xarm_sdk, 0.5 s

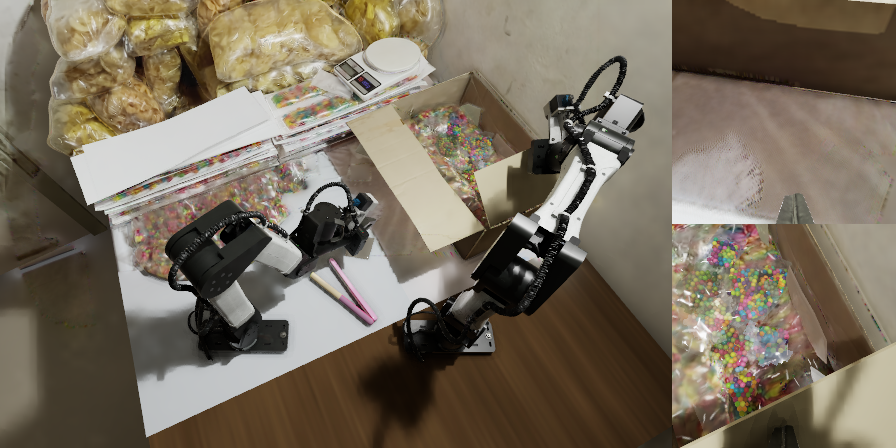R 329 -407 244, 64 1 -77, 2 -100 0, 0. L 257 -62 82, 53 -75 -38, -81 -59 3, 0. Camera -198 8 896, 48 2 -88, 1 -100 -1
right.set_servo_cartesian([328.7, -407.1, 243.9, 179.9, -39.5, 1.1])
right.set_gripper_position(0)
left.set_servo_cartesian([257.4, -62.3, 81.5, 175.4, -67.4, -49.6])
left.set_gripper_position(0)

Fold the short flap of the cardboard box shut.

right.set_servo_cartesian([347.0, -406.5, 175.9, 180.2, -31.7, -0.8])
left.set_servo_cartesian([287.8, -140.8, 107.4, 176.7, -78.7, -54.9])
